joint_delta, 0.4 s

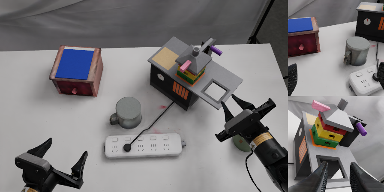R joints -17 74 -23 -31 -36 -8, 353 -233 225, 92 31 -23, 38 -78 49, 29. L joints -20 49 -4 1 -21 -2, 237 205 187, 88 -35 -31, -37 -93 2, 100. Camera 8 6 847, 51 -1 -86, -2 -100 0

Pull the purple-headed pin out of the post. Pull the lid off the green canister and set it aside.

R432640332301457558499 L387685435495379489500
